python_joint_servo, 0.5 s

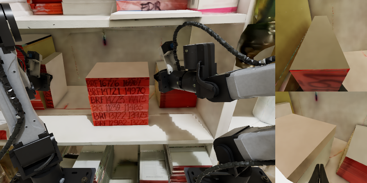R joints 30 48 18 15 -3 -1, 276 -64 194, 81 52 -26, 54 -84 0, 3. L joints 37 95 29 53 35 13, 381 397 150, 98 2 -18, 0 -100 -10, 34. Camera -244 3 424, 87 0 -49, 0 -100 -1
right.servo_j([0.515, 0.846, 0.316, 0.268, -0.049, -0.017])
right.gripper.move(0.003)
left.servo_j([0.651, 1.655, 0.510, 0.918, 0.614, 0.230])
left.gripper.move(0.034)

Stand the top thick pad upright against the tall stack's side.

right.gripper.move(0.004)
left.servo_j([0.644, 1.657, 0.509, 0.880, 0.621, 0.207])
left.gripper.move(0.030)
